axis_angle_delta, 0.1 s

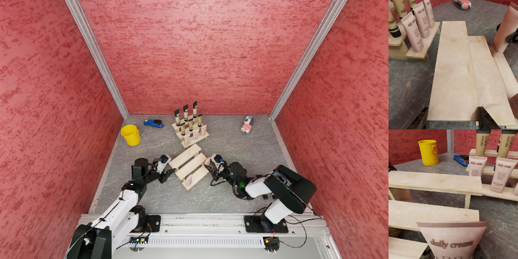R 275 -33 109, 61 75 -24, 78 -63 0, 38. L 251 166 118, 59 -68 -43, -75 -66 0, 51. Camera -120 50 894, 63 -1 -78, 0 -100 1

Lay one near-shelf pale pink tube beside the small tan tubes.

right position: -0.2 -0.3 -0.4; rotation: -0.82 0.57 0.01 1.8; gripper: 3.3
left position: 0.0 0.0 0.0; rotation: 0.49 0.68 0.54 0.1; gripper: 4.4
